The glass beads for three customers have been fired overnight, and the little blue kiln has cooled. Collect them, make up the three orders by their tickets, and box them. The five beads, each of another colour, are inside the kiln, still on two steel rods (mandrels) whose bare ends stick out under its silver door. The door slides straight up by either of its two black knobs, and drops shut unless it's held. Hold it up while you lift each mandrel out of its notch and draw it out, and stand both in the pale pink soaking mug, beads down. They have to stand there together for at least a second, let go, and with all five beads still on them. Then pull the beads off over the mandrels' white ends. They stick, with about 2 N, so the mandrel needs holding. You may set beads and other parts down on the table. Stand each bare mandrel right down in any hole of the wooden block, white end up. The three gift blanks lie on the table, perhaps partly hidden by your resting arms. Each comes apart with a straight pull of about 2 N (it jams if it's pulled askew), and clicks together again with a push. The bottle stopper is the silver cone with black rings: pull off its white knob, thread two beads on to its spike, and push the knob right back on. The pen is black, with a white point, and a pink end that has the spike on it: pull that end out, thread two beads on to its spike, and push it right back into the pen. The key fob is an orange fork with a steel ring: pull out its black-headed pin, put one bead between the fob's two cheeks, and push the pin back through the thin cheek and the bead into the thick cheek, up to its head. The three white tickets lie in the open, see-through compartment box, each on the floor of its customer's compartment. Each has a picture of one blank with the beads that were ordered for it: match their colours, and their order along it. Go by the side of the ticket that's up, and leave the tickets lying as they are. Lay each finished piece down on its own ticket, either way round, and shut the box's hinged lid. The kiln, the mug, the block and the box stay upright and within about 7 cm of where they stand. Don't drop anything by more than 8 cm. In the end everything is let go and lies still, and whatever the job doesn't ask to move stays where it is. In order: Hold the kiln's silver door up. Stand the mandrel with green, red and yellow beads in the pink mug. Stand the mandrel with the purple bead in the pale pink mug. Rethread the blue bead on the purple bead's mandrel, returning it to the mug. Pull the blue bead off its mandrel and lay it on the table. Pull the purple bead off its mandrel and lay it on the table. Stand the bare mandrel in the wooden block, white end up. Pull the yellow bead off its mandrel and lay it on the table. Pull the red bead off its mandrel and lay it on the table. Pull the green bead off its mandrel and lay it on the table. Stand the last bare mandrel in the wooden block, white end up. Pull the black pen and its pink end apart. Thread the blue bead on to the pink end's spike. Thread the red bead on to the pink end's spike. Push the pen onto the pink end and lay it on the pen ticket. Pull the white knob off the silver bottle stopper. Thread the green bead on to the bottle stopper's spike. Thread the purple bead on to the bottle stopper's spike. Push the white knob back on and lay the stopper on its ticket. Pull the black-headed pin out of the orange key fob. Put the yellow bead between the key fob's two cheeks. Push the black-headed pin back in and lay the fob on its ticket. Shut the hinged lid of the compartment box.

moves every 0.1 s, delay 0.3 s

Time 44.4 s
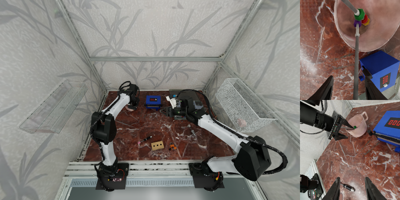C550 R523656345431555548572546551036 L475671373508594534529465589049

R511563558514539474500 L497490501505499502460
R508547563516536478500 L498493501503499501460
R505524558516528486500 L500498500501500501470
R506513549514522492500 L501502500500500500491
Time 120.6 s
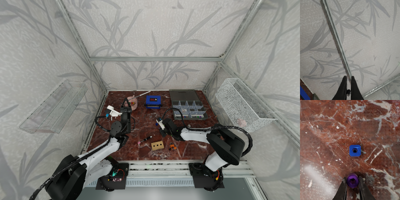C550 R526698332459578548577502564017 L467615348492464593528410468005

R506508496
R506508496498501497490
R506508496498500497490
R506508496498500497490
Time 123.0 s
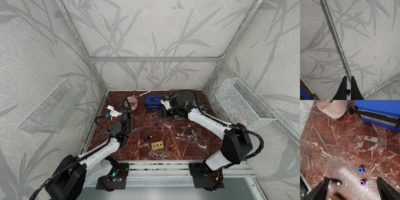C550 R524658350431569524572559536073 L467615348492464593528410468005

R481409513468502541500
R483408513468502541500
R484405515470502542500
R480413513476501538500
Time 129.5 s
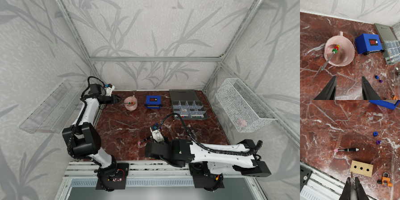C550 R512651294471578555591506540006 L444650375551569551586457473039

R505512507503505495495 L504543482482514513500
R505512506502504495495 L505532479486508506500
R505510504502503495495 L504522485490505503500
R504506502501502497495 L504519487492504501500
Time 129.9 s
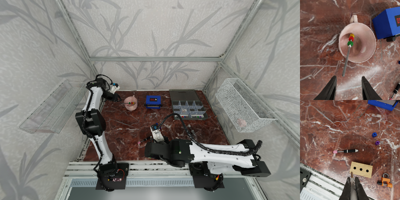C550 R512651295472578557592505538006 L441661378540587529588472462039

R503503501 L504518489492503500500
R503501500 L505518489492503500500
R503501500 L505518489492502499500
L505516491493502499500
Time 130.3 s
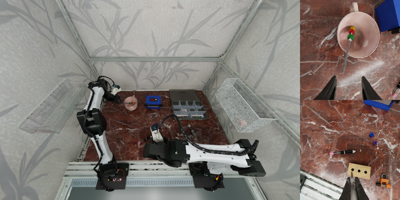C550 R512653296476577559593502536006 L440662377538589527588474460039

L504512493495502499500
L502506496
L501502498
hold
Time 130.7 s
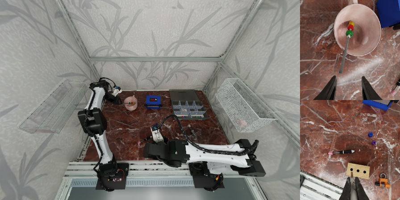C550 R513654296477578559593501536006 L441666375539590521587471460039

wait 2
R499500500 L499498501501502501500
R498500502 L498497502503505503500
R497501502 L495493505506514507500
R496501503 L492490509509521511500
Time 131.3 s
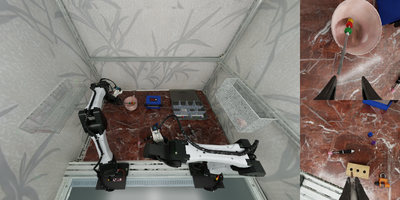C550 R513654296477578559593501536006 L441667374539590519587471460039

R495501504 L490488512511525513500
R494502504 L490489510512526514500
R494502503 L495498507508519510500
R494501501 L500507506505512506500
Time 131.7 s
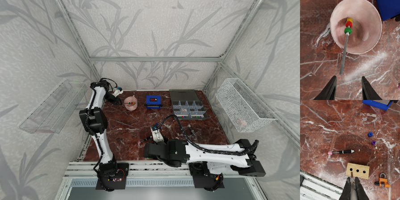C550 R513654296477578559593500536006 L440666376536592519581480445039

R494501501 L501507506503506503500
R494501501 L500505506503503502500
R495501501 L498502506503501501500
R495500500 L498500505
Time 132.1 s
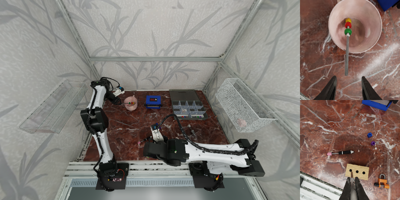C550 R513654297478578559593500536006 L440667377532593518572488432039

R496500500 L498499505
R497499499 L498498504
R498499499 L498498504
R499498499 L499498502
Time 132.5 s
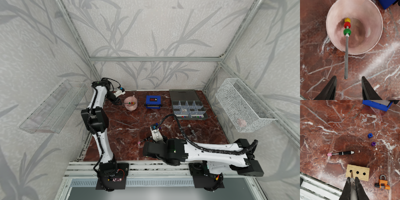C550 R512655297477577559593500536006 L440668378532593518572489431039

L499498501
R499498500
R499498500 L500498500
R499498500
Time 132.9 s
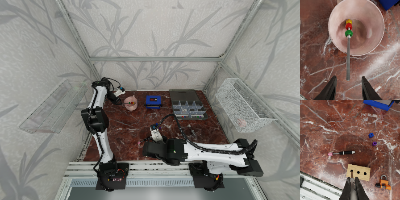C550 R512655297477578558593500536006 L440668379532593520572490431039

R499498500
hold
hold
hold
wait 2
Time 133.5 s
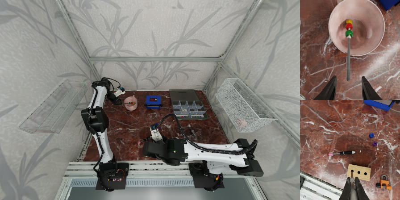C550 R511654297476578558593501536006 L440668379532593520572490431039

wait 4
R501501501
R501502501
R501503501
R501504501
R501507502
R501509502
R502513502
R503516501
R504515500
R503514500
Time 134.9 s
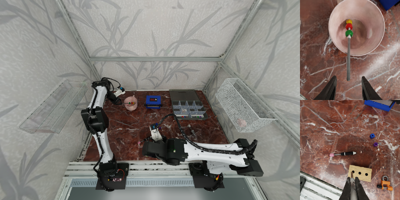C550 R511655297476577559593502536006 L440668379532593520572490431039

R502514501
R503514501
R503515500
R503515500
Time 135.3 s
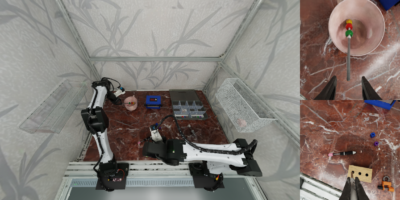C550 R511658297476577559593502536006 L440668379532593520572490431039

R503515500
R503516500
R500500500500500500495
hold
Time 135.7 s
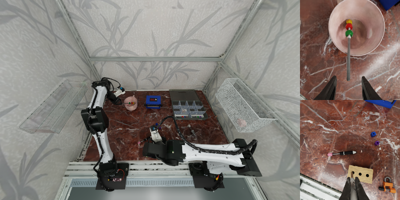C550 R511659297476577559593502536006 L440668379532593520572490431039

hold
hold
hold
R502497500
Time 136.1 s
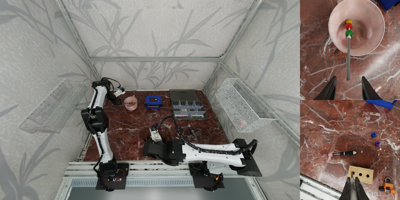C550 R511659297475577559593502537006 L440668379532593520572490431039

R504493500
R504489500500500499495
R505487500499500498495
R505490500
R505495500
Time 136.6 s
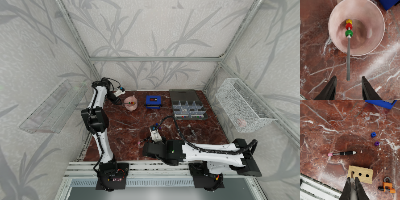C550 R511658297476577559593501537006 L440668378532593520572490431039

R505501500
R504501500
R503500500
R502500500
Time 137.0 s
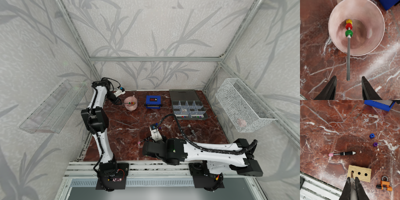C550 R511655297477578558593501537006 L440668378532593520572490431039

hold
hold
hold
hold
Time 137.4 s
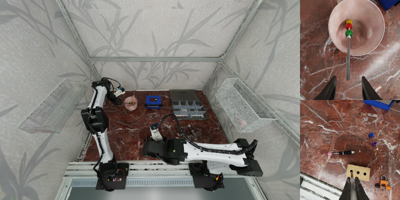C550 R512655297477578558593500537006 L440668378532593520572490431039

R500500500501499501495
R500501500
R500503500
R500506500
R501509500
R501508500
R500508500
R500507500
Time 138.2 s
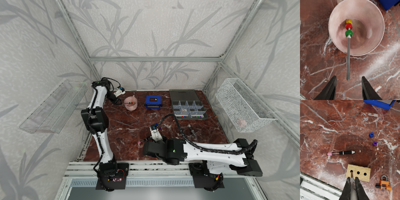C550 R512657297477578558593500537006 L440668378532593520572490431039

R500508500
R500509500
R500509500
R501509500
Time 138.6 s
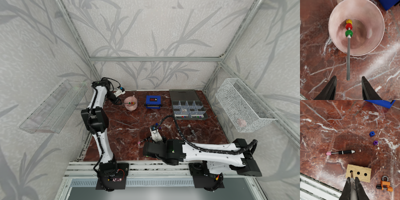C550 R512659297477578558593500537006 L440668378532593520572490431039

R501510500
R501510500
R501510500
R500510500
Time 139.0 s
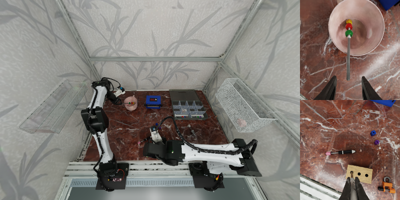C550 R512662297477578558593501537006 L440667378532593520572490431039

R500511500
R500511500
R500509500
R500507500
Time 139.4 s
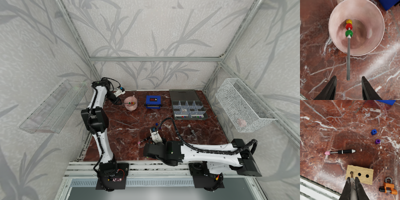C550 R512664297476578558593501537006 L440667378532593520572490431039

R500505500
R501505500
R501505500
R501505500
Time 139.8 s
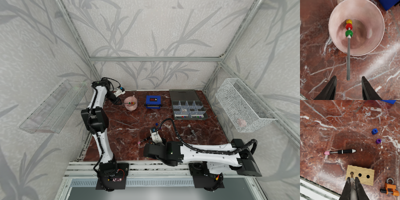C550 R512665297476578558593501537006 L440667379532593520572490431039

R500503500
R501503500
R501503500
R500500500
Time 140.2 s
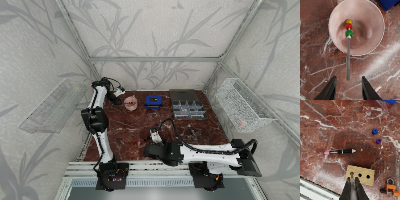C550 R512665297476577558593501537006 L440667379532593520572490431039

hold
hold
hold
R500500500500500500514 L501506502
